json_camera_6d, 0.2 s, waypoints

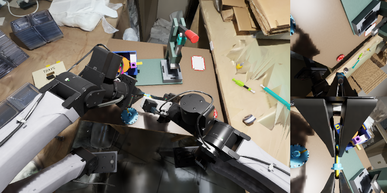R 30 7 465, -64 -42 65, 37 -90 -22, 8. L -16 -10 455, 61 7 79, 37 -90 -21, 7. Camera 599, 1 -41 -91
{"right": {"position": [0.030, 0.007, 0.465], "rotation": [-0.674, -0.104, -0.732, 0.373, -0.903, -0.215], "gripper": 0.008}, "left": {"position": [-0.016, -0.010, 0.455], "rotation": [-0.699, -0.420, 0.579, 0.373, -0.905, -0.207], "gripper": 0.007}}

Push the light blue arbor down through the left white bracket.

{"right": {"position": [0.030, 0.007, 0.465], "rotation": [-0.675, -0.104, -0.731, 0.374, -0.902, -0.217], "gripper": 0.024}, "left": {"position": [-0.016, -0.011, 0.456], "rotation": [-0.699, -0.425, 0.576, 0.373, -0.903, -0.214], "gripper": 0.000}}
